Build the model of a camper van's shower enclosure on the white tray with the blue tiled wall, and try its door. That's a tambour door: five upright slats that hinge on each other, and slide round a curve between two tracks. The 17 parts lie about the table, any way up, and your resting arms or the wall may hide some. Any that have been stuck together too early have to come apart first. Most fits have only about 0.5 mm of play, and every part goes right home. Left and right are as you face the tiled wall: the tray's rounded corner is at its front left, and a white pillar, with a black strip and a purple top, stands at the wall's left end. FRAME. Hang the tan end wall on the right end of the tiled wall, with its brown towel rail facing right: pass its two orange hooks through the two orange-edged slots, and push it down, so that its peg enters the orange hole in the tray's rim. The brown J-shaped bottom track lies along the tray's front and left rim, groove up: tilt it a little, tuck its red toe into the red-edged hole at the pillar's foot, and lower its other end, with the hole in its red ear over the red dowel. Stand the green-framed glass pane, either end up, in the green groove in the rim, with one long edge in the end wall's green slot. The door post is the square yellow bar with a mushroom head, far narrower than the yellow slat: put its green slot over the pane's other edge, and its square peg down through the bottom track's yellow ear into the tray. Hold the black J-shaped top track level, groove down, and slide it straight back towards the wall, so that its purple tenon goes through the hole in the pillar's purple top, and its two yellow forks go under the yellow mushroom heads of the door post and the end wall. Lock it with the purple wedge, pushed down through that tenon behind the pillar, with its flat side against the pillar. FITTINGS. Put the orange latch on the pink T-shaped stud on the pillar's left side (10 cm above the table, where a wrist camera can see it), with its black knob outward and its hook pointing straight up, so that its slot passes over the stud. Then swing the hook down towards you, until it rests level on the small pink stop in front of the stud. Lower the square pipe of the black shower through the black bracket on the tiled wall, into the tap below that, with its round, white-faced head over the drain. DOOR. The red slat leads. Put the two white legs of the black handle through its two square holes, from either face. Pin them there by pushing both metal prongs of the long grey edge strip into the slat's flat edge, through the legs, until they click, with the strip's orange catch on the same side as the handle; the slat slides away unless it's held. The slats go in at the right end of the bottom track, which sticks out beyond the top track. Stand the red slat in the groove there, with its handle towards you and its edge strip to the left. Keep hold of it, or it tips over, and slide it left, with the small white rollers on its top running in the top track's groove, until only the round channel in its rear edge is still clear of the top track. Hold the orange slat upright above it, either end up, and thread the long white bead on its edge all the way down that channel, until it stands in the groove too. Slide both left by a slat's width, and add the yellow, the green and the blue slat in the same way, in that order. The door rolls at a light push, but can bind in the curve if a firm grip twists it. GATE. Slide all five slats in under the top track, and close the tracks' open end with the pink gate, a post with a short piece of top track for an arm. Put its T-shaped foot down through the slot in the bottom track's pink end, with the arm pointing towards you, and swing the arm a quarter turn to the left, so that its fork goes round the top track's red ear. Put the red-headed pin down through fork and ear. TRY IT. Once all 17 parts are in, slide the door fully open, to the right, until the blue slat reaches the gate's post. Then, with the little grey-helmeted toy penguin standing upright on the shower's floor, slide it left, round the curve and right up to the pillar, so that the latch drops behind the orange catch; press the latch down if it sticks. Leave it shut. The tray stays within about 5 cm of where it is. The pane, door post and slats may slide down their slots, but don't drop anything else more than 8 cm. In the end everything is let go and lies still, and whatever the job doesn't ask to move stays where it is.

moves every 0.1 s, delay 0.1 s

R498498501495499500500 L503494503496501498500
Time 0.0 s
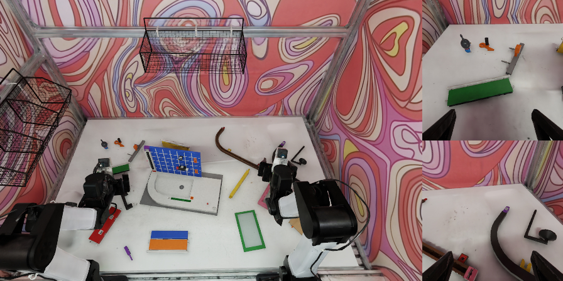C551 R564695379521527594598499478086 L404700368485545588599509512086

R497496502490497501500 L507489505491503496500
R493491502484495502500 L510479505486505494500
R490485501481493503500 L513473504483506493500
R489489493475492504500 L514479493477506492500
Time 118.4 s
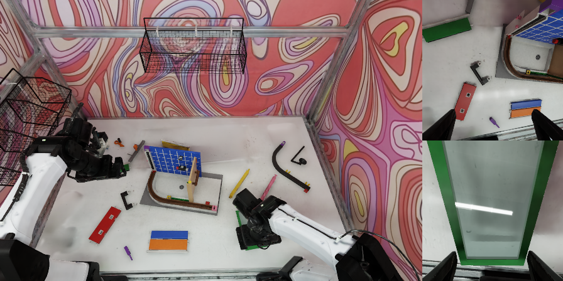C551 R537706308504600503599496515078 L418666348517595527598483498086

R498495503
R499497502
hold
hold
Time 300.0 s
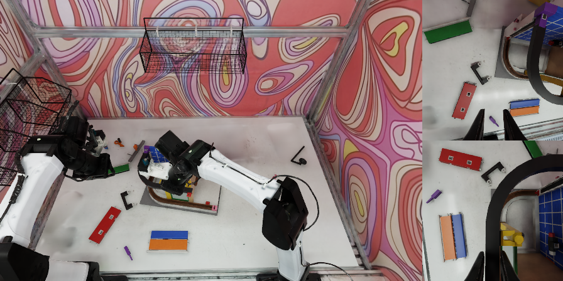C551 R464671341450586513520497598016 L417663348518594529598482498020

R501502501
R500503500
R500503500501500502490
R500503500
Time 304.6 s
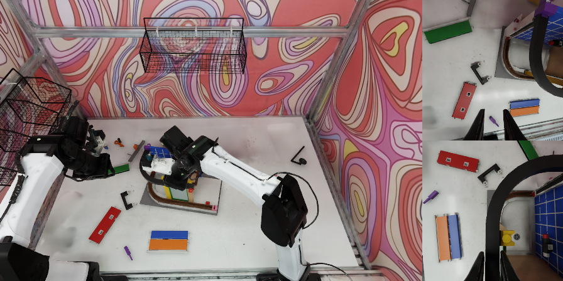C551 R465672344448584511519499598016 L417663348518594529598482498019

R499500503501506500490
R500500505501505500490
R501500506501505500490
R501500506501505500490
R501500506501505500490
R501500506501505500490
R501500506501505500490
R501500506501505500490
R501500505501504500490
R501500505501504500490
R501500505501504500490
R501500505501504500490
R501500505501504500490
R501500505501504500490
R501500505501504500490
R501500505501504500490
R501500503501502500514
R501500500500500500508
R500499500500500500506
R500498496500497500500
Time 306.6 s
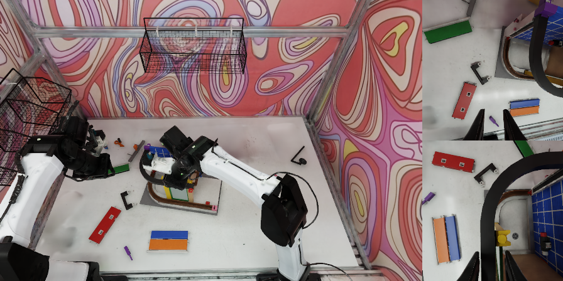C551 R465672345448585513522499597025 L417663348518594529598482498019

R500498497500497500500
R500498497500497500500
R500498497500496500500
R500498497501496500500
R500498497501496500500
R500498497500497500500
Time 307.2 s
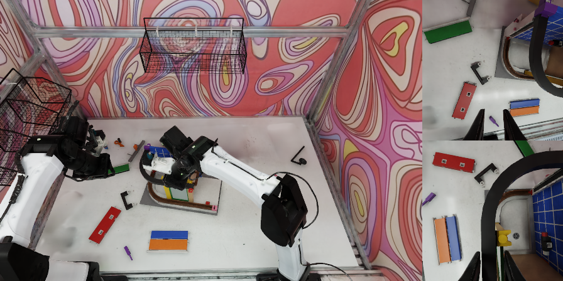C551 R465672345448585513522498598024 L417663348518594529598482498019

R500498497
R500498497
R500498497
R500498497
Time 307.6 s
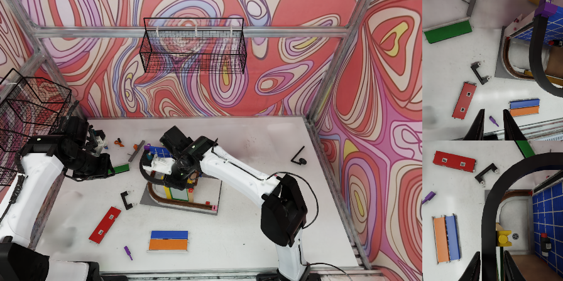C551 R465672345448585513520498598024 L417663348518594529598482498019

R500498497
R505489496 L502507492496497499500
R510480495 L504515485492494498500
R514471497497503503500 L505525475488490497500
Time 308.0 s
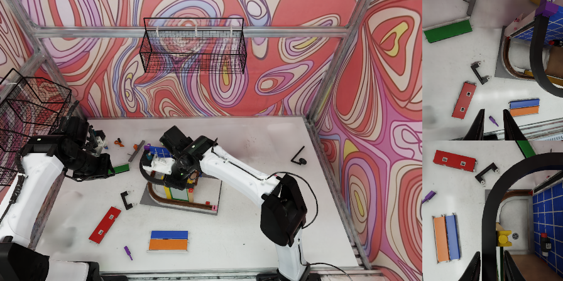C551 R466671345449585512520498598024 L417667346518595524598481502019

R517463498494506505500 L506529468486487497500
R514465499495506506500 L505520474490488498500
R509466502493510508500 L504518474490487499506
R502473496488511511500 L504520473489486499506
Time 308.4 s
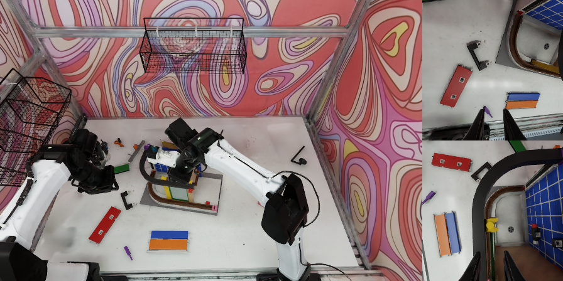C551 R471666352449585516531500595024 L419675337518597513597480515023

R496478486487508510500 L502518475490488500500
R491481484484508512500 L502520473489487500500
R488481486483509514500 L503521472489485501500
R488484486484507513500 L502519474490487501500
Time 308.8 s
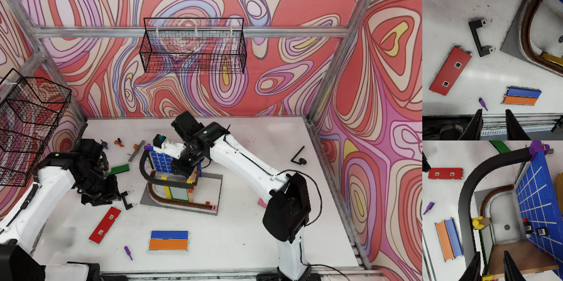C551 R472664353447583515540509591024 L421682330518598504594482527025

R486486488483508513500 L502521473490487502505
R483487490482508514500 L502522472489486502505
R482488491484507514500 L502520474490487502500
R482488492483507514500 L502521473490487502500
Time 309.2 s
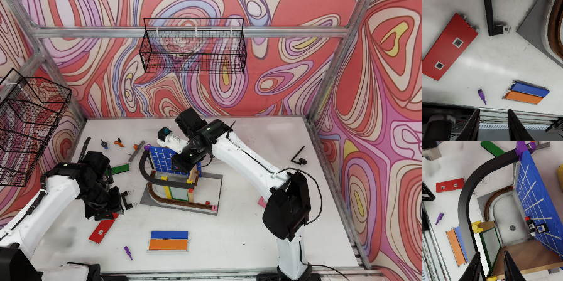C551 R471663355443581513550522584024 L422690321517598493591487540029

R482487492482507515500 L501522472490486503500
R482487491483506514500 L501521473491487503500
R482487491483506514500 L502524473491487503500
R481486491483506514500 L503527474491488503500
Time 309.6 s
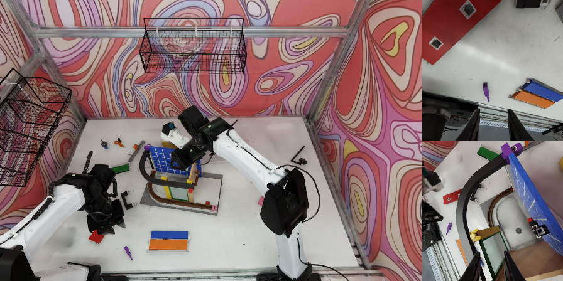C551 R470664359438578509558537572024 L423698312516597484585495552029

R481485492484506515500 L503530474491488503500
R481485494481507516500 L502519483494491502500
R480486496479508517500 L502508494498494501500
R480488497476508517500 L501501500501496500500
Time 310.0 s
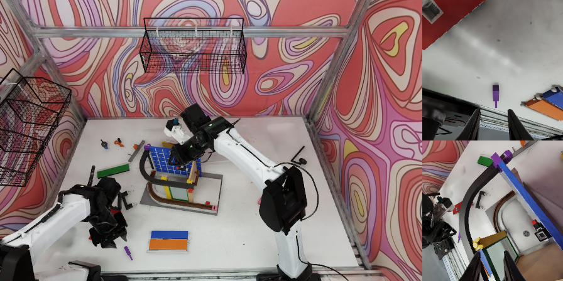C551 R469665362432573507562552558024 L423705307515597480581500558029

R479487497475508517500
R479484496475508517500 L500499496
R479481496475507518500 L500499495
R480480496475507518500 L500499495
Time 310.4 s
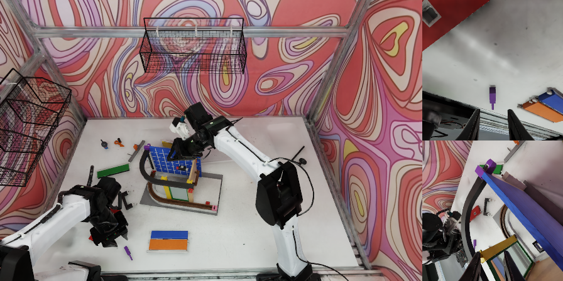C551 R467666366427569503564566539024 L424705307516597481580499559029

R480481497474506518500 L500500495
R483481493480503515500 L500500496
R483481492482501515500 L499500496
R483480490483500514500 L499499498
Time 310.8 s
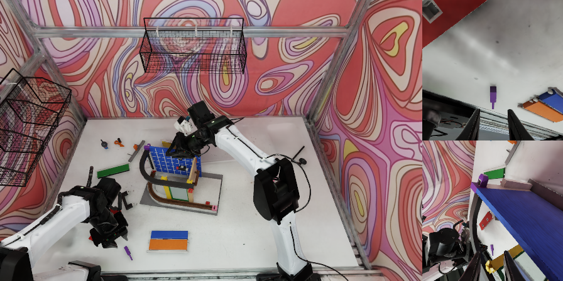C551 R465666370421561499560578518024 L424705306515597480580499560029

R483481491483500514500
R485484492482499513500
R486484493482499513500
R486483493482499513500
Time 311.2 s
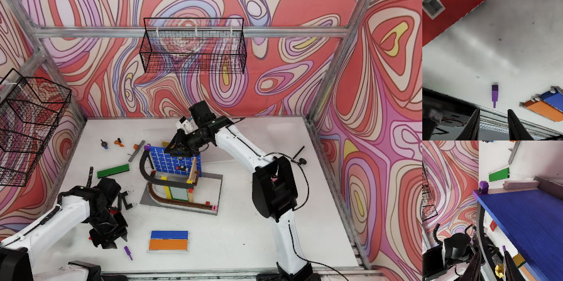C551 R464667373417556496555583502024 L424705306515597479580500560029

R487482490485498512500
R487481487490496511500
R488481485494494509500
R489482484496493508500
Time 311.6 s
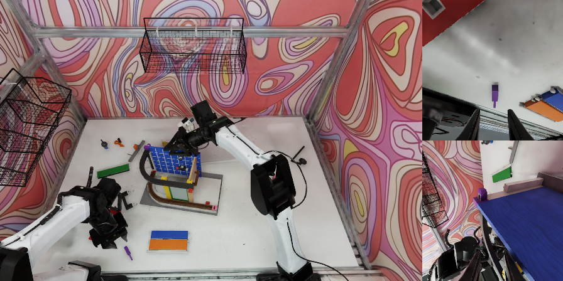C551 R464667375415552495552585494024 L424705306515597479580500560029

R490484484496493507500
R491485484496494507500
R492487485497494506500
R494490488498495504500
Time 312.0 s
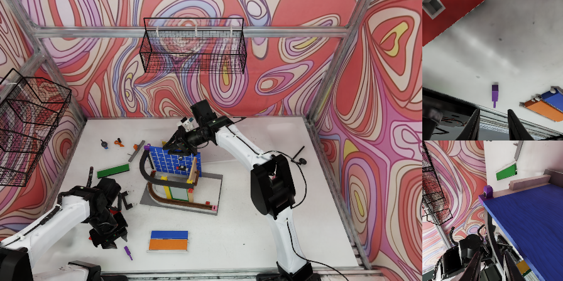C551 R463665374413549492549587493024 L424705306515597479580500560029

R496492491499497503500
R497494493
R498496495
R499497497
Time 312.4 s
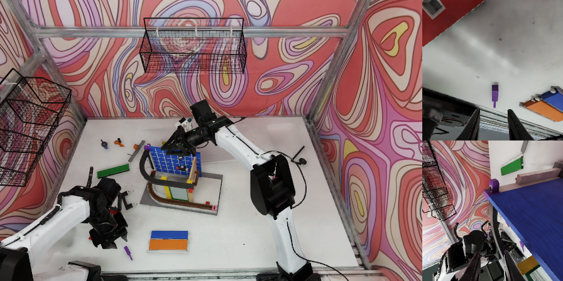C551 R462664372412546489547588493024 L424705306515597479580500560029

R500497498
R501498499
R501498499
R501498499
R501496500
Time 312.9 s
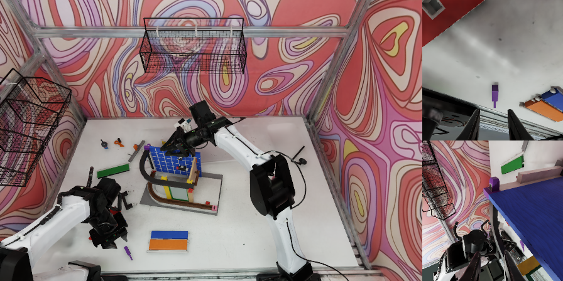C551 R462664372412546488547588493024 L424705306515597479580500560029

R501496500
R501497500
hold
hold
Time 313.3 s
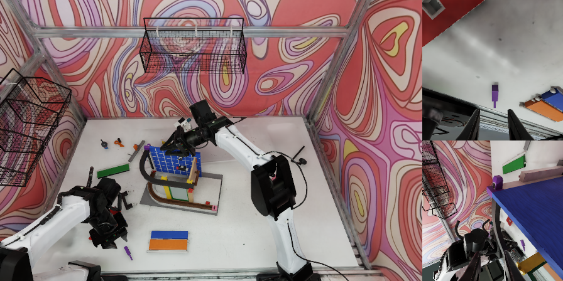C551 R462663371412546489546588494024 L424705306515597479580500560029

R500503501
R500503501
R500502501
R500502501
hold
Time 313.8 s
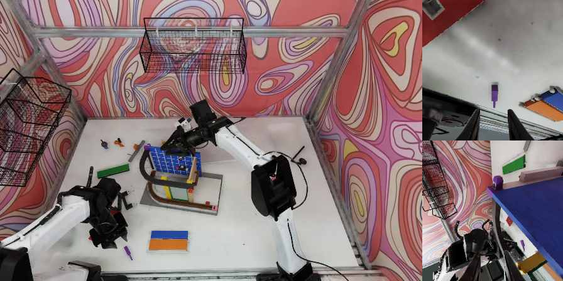C551 R462663371412546490547588494024 L424705306515597480581499559029

L502509498
L504518497
L505525496
L505529493
L504526496
L504522498
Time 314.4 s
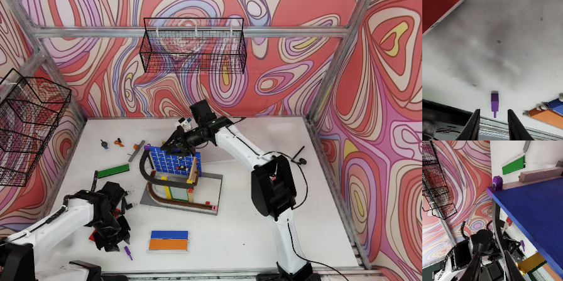C551 R462663371412546490547588494024 L425712305515597479582500558029

L503518499
L503515497
L502511496
L501508496
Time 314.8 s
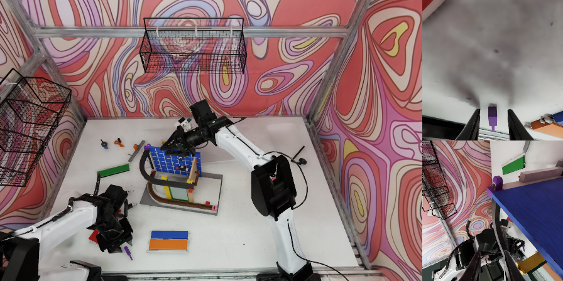C551 R462663371412546490547588494024 L426714306515597481581499558029

L500506495
L500506494497499500500
L500506494497499500471
L500506494497499500471
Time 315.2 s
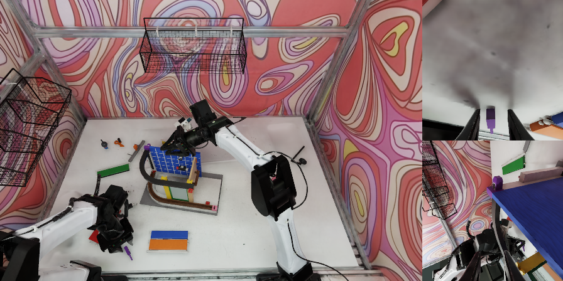C551 R462663371412546490547588494024 L426715306515597481581499558010

L500504495498499500489
L499504495498499501492
L498504495498499501492
L498504495498499501492
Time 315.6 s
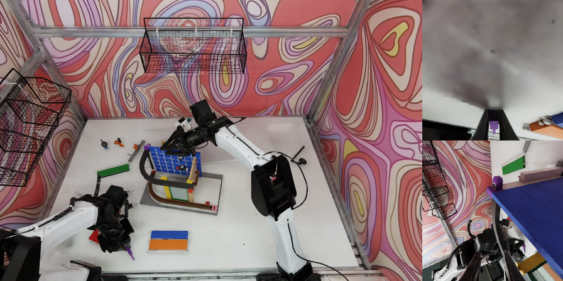C551 R462663371412546490547588494024 L426715305517597481581498559009

L498497496
L498491495
L498480495
L498469497
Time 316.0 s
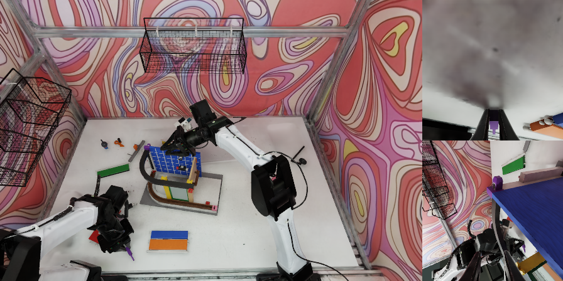C551 R462663371412546490547588494024 L426714304516596479580500559009

L499472501
L499480502
L498490498
L498492498
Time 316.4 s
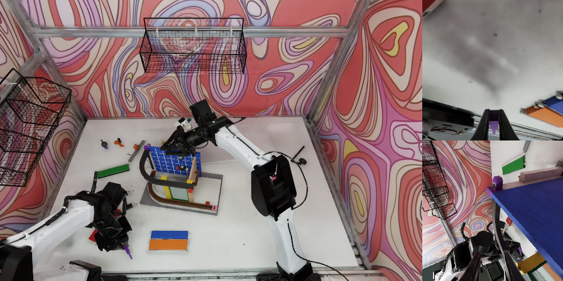C551 R462663371412546490547588494024 L426709304516596479580500560009

L499493501
L499493502
L500494503
L500495503
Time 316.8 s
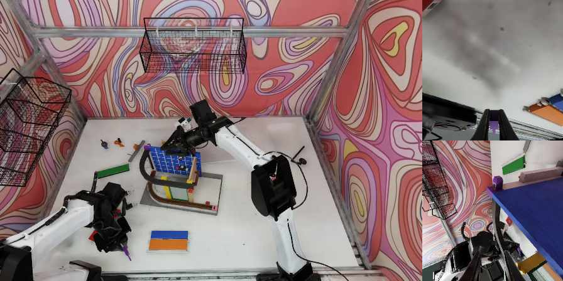C551 R462663371412546490547588494024 L426708304516596479580500560009

L500497502
hold
hold
hold
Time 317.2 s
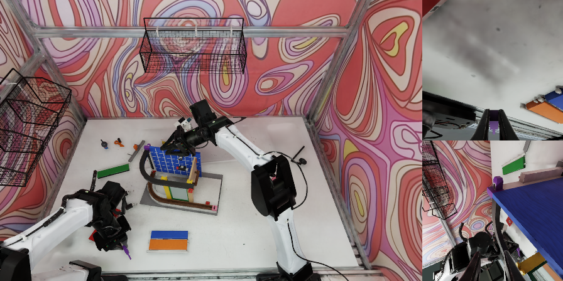C551 R462663372412546489547588494024 L426707304516596479580500560009

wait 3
L500498509505503500492
L500495517509505500492
L500491529516509500492
L500488538520512500492
L500486543523513501492
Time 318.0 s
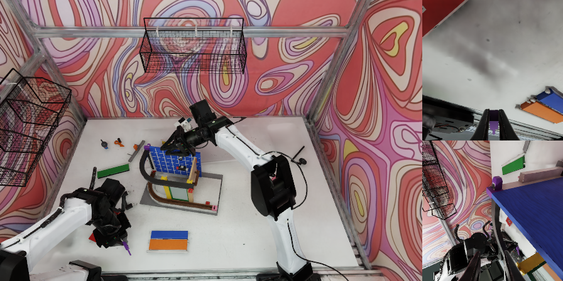C551 R462663372412546489547588493024 L426704311514599490584493554009

L499485545524514502492
L499483546525514503492
L499481547525514504492
L499478549526514505492
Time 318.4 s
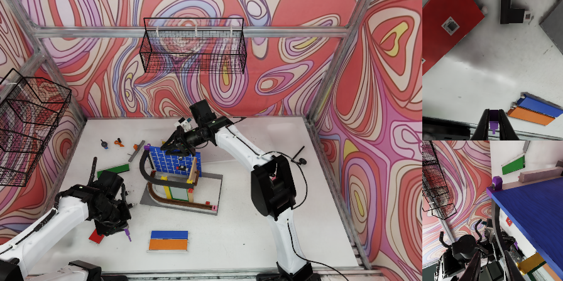C551 R462663372412546489547588493024 L425700320512599507589486544009

L499476550527513505492
L500473550527513506492
L500470551528513506492
L500467552528512507492
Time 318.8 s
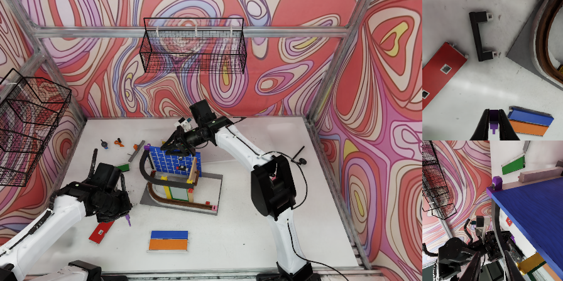C551 R462663372412546489547588493024 L425692333508595529594483529009

L499465553529512508492
L499463553529511508492
L499460554530510509492
L500457554531509509492
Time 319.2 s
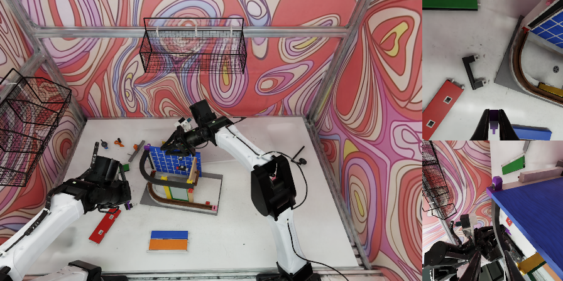C551 R462663372412546489547588493024 L425686343506589545597485518009

L500454554531509510492
L501451554532508510492
L502448554532508510492
L504447554532507510492
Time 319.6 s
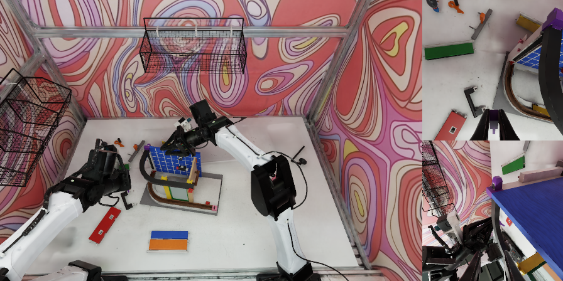C551 R462663372412546489547588493024 L424674356502574567599492506009

L506446554532507510492
L512446553532508509492
L516444552532508508492
L523443551533509506492
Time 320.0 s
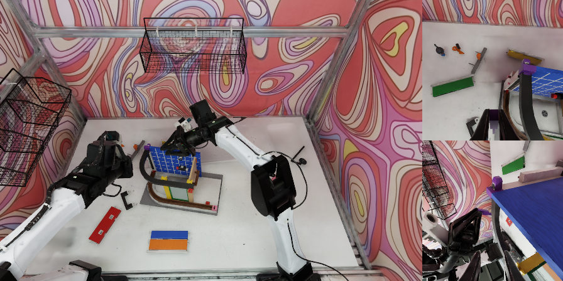C551 R462663372412546489547588493024 L427666366502561580600499499009

L527443551534510504492
L526453543530509502492
L521462534526507500492
L518467526522506499492
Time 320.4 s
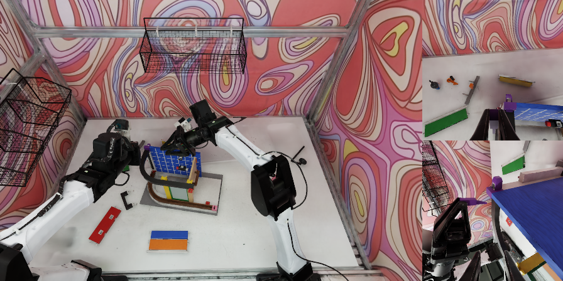C551 R462663372412546489547588493024 L433659377507544590599504491009

L516472520519505498492
L514478517515505498492
L513483514513505498492
L512486513512504499492
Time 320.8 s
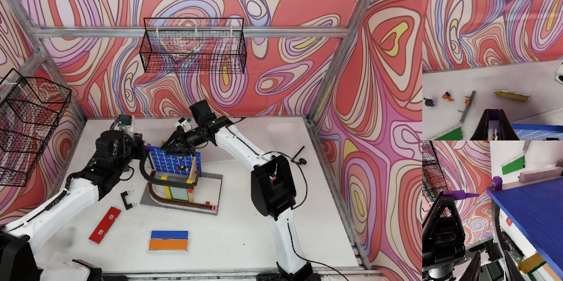C551 R462663372412546489547588493024 L436655381509535593599504489009

L513487512512505499492
L513488511511505499492
L510490509510504499492
L508491507508503499492
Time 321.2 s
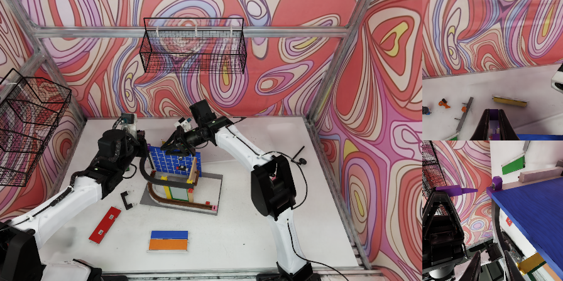C551 R462663372412546489547588493024 L438654383511531595599504487009

L506491505508503499492
L505493504507503499492
L505493504507503500492
L505494504506503500492
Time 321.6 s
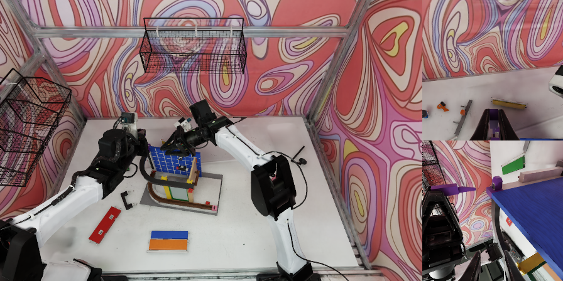C551 R462663372412546489547588493024 L439654383512528595599504486009

L504495504505502500492
L503494503505501499492
L502493502504501499492
L501494501503500499492
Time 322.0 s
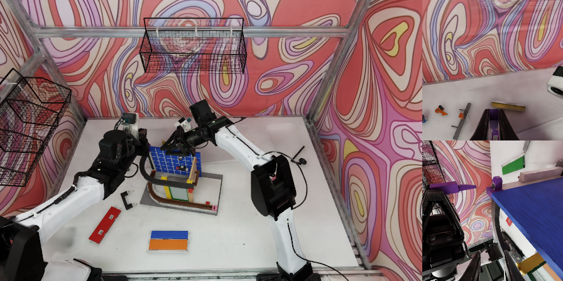C551 R462663372412546489547588493024 L440653384513525596599504485009

L501496501
hold
hold
hold
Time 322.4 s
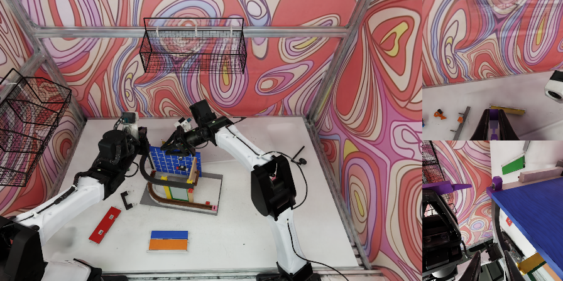C551 R462663372412546489547588493024 L440652384514524596599504485009

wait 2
L499505499
L499509498499498500492
L500512497
L500513497499497501492
L498508498499497500492
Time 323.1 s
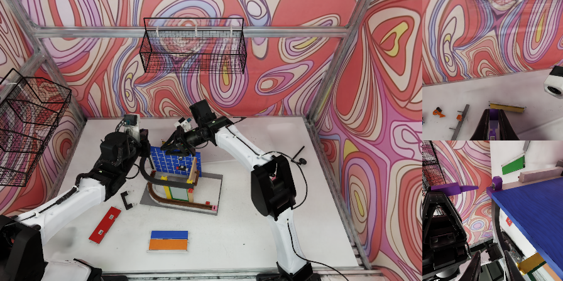C551 R462663372412546489547588493024 L441656383514526596599505485009

L497506499500496500492
L496506500500496500492
L496507499500497500492
L496508500
